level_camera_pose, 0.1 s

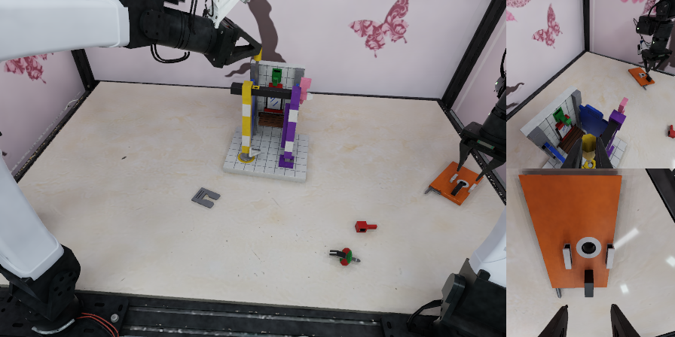R 485 473 504, -11 99 -11, 67 -1 -74, 39. L 7 249 586, 84 35 41, 44 0 -90, 14. Camera 543, 2 69 72, 100 -3 0
R621618376489599489567499426039 L502562397584535541544500410014

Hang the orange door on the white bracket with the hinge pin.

R621625375490599489567498426038 L502562397585535541543500410000
